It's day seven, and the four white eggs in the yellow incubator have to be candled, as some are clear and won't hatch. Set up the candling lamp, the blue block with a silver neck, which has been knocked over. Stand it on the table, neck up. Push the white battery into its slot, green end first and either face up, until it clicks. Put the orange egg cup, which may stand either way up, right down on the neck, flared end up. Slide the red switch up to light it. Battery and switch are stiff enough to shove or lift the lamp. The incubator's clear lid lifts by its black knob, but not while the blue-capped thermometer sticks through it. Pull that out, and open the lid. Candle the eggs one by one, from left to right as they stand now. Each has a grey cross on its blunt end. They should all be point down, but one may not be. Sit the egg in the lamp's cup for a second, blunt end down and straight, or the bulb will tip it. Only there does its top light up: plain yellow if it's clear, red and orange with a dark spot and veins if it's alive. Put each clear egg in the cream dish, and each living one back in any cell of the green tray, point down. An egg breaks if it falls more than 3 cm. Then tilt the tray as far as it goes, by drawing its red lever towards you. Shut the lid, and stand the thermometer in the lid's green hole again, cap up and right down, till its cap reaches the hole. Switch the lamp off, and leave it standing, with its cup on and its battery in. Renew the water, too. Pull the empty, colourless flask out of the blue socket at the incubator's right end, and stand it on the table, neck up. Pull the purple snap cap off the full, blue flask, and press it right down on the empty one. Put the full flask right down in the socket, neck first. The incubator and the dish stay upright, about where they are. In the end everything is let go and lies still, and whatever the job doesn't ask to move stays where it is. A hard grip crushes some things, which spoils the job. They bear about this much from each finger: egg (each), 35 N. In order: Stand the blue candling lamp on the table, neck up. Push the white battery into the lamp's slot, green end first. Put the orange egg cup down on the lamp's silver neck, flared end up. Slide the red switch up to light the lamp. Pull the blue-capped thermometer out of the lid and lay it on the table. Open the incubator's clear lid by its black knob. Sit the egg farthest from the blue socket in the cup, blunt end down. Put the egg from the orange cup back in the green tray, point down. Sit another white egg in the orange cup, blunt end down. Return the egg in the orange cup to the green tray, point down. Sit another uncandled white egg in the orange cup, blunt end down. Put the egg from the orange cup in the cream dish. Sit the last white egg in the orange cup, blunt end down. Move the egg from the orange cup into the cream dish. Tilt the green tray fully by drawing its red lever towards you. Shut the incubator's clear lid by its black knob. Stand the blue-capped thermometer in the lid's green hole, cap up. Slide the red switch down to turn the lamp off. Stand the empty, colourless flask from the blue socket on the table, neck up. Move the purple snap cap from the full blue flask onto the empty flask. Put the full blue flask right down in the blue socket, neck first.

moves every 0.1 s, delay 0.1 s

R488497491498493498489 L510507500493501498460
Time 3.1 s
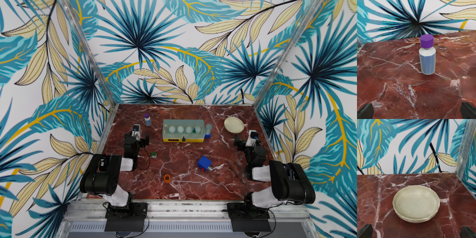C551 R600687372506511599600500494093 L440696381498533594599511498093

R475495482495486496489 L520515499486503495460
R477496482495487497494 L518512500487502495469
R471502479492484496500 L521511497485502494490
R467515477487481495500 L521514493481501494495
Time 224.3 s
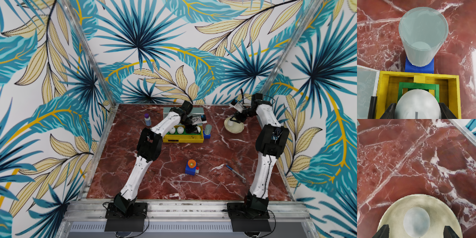C551 R595698415454580538564500577058 L534701390561579504507500400044

L498455498505503496500
L496460494508506495500
L494471489514509494500
L494478489520512492500
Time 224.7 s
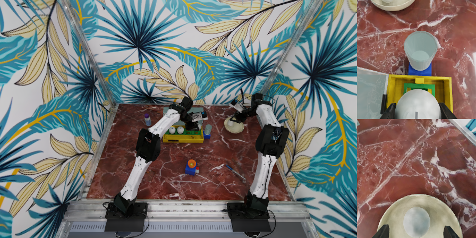C551 R595698415454580538564500577058 L533694388562578506504504400044

L497481493525514490500
L502480500529515488500
R491491491496503503500 L504479503529515487500
R482483482492506506500 L504477503528514488500
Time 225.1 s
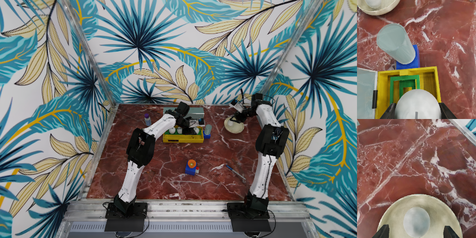C551 R595698415454581538564501577058 L529696382566574511492521403044

R478476478491507508500 L505475505526512488500
R475462474490509509500 L505474503526511488500
R471448474492510510500 L504474501526511488500
R473448476493509509500 L504475501523510490500
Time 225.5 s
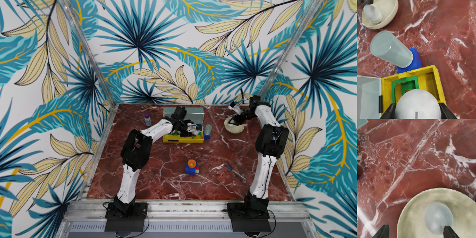C551 R590698408452583530570516570058 L529696380572567517485540409044

R471450473492510510500 L504474501524510490500
R470455470489511511500 L504474500525510489500
R473461472489509511500 L503476498523509490500
R471459470489510511500 L503475498524510489500
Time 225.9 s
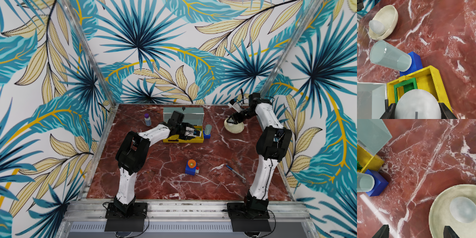C551 R583689400449582525575528560058 L528696377577560522480555419044

R470458468488511511500 L504472498525510489500
R473460471490509510500 L504473498523509490500
R471458470489510510500 L504471495524510489500
R470459468487511510500 L505470493526510489500
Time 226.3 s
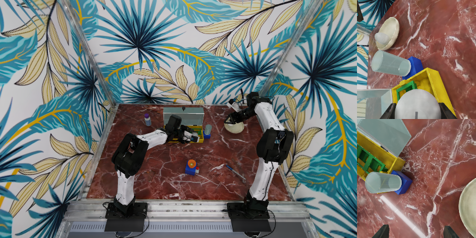C551 R577683393446581520578540548058 L527695374582552526478569431044

R474464471489509509500 L505472493523509490500
R472463468487510509500 L505471492524510489500
R471463465486511509500 L506469491526510488500
R475467469488509508500 L505471492523509490500
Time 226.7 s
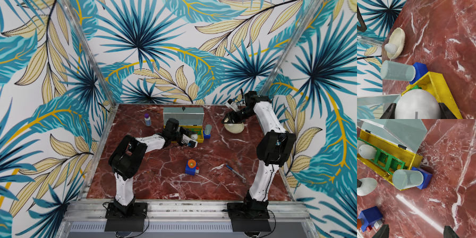C551 R570677385443581514579551533058 L527694370586542527478581445044

R473466467487509508500 L505469490524509490500
R472466465485510508500 L505467489526510489500
R476470470488509507500 L504469489523508490500
R474469466486510507500 L504469487524509489500
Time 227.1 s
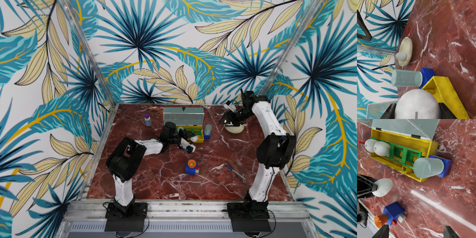C551 R563673377440580507579558518058 L526691366590533528480590461044

R472468464485511506500 L504467485526509489500
R477471469488509506500 L504469487522508490500
R474471466486509505500 L504467484524509490500
R474472464484511505500 L505465481526510489500
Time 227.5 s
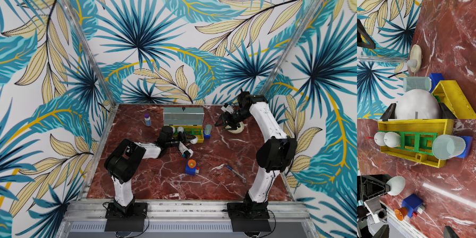C551 R557668370438579501579562503058 L525688362594522527484596477044

R479475470487509505500 L504469484522508490500
R476475466485510505500 L504468481524509490500
R475474464484511504500 L503465478526509489500
R479477469487509504500 L503469481522508491500
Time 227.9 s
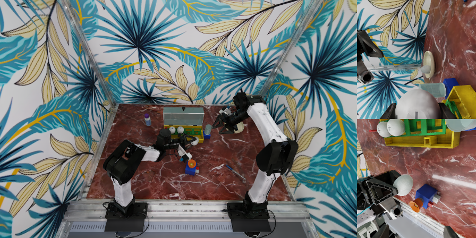C551 R550666362437577494577562485058 L525683357597512523489599496044

R476476466486509503500 L503467478523508490500
R475476464483511503500 L503464476526509490500
R481479470487509503500 L502470480521507492500
R478478466485509503500 L502468477523507491500
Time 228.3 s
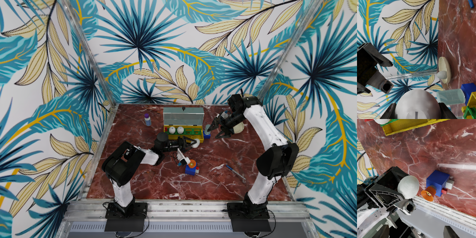C551 R542663353436576487575558469058 L525678350599502517496599514044

R477478464483511502500 L502466475525508490500
R474481463482511501500 L501463468528509490500
R473483463484510501500 L501460466529509490500
R482484474489508502500 L501466474523506491500
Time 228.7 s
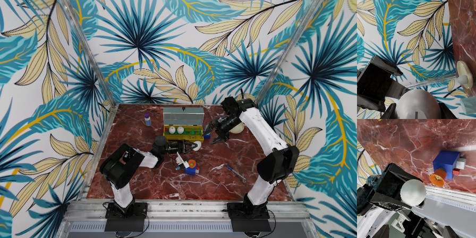C551 R535662344436574479573550454058 L526671341599492508505594534044

R488488485495507502500 L501476486516504494500
R490491492499505503500 L501488496509501496500
R486497491501502504500 L501493500505500498500
R484499491503501504500 L501493501504500498500
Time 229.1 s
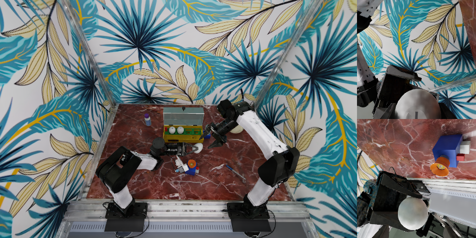C551 R532663340436573477571545446058 L526666337599488503510589544044

R484498492504500504500 L501494501503500498500
R485495495505501505500 L501495501
R487492497506501505500 L501495501
R489491497505501505500 L501497502
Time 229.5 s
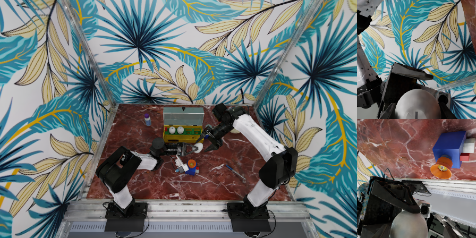C551 R528668339436573476571544445058 L526665337599486502511588546044

R490490497505500504500 L501498502
R491491496505500504500 L502499502
R491492495505500504500 L501499502
R492492495504500504500
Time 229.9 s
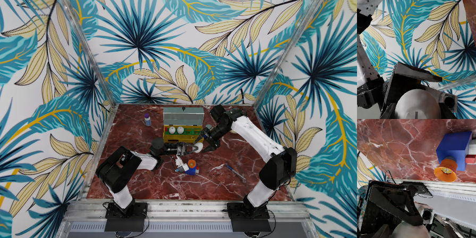C551 R526669338435573477570545445058 L526664337599485502512587547044

R494489497505500504500 L501502501
R496487497505500503500 L501502501
R498486497505500503500 L501502501
R498486497504499503500 L501502501
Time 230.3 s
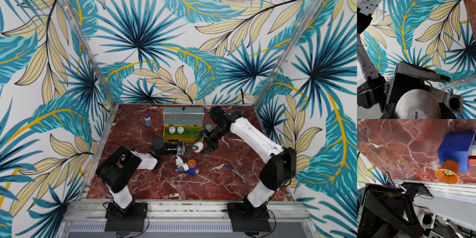C551 R525670338435573477570546445058 L526664337599485502512587547044

R499486496504499503500 L501502501
R499486496504499503500 L500502501
R499487497504499503500 L500502500
R499490498503499502500
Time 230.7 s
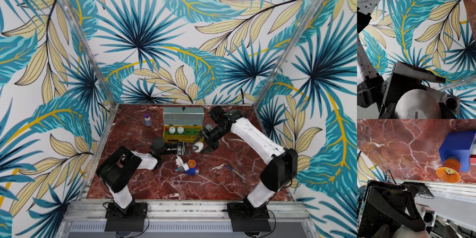C551 R525668337434572479569548446058 L526664337599485502512587547044

R499495500
R498498501
R498498501
R499499501
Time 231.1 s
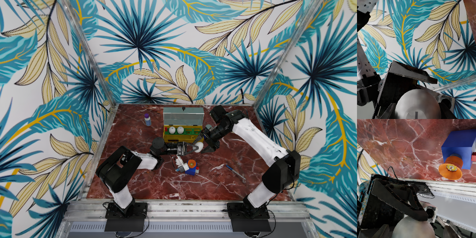C551 R525667337434572480569549447058 L526664337599485502512587547044

hold
hold
hold
R500501500500500500495
R500501500499500500495
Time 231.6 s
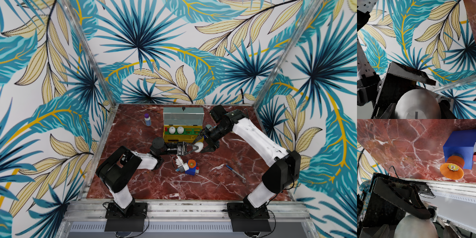C551 R524666337433572480569550447056 L526664337599485502512587547044

R500501500499500500494
R500501500499500500494
R500501501500500500494
R500501501500500500494
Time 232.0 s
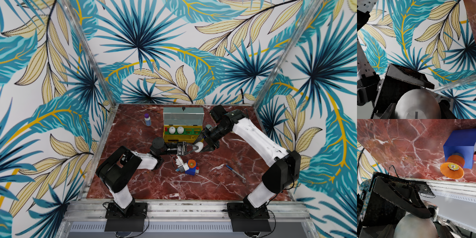C551 R524666337433572480569550447048 L526664337599485502512587547044

R500501501500500500494
R500501501500500500494
R500502501500501500494
R500501501500501500495
